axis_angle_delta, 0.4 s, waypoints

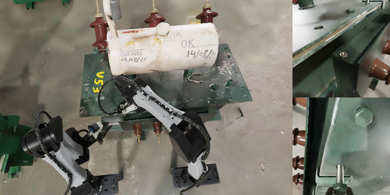R 335 -24 46, 16 -16 -97, 96 26 11, 15. L 275 165 -46, 59 -78 -22, -80 -59 -6, 22. Camera 58 -22 803, 38 -2 -92, -10 -100 -1

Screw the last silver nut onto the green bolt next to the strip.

right position: -0.4 -0.3 -0.3; rotation: -0.56 0.83 0.00 1.2; gripper: 0.0
left position: 0.0 -0.1 -0.1; rotation: -0.95 0.31 0.08 0.6; gripper: 2.2
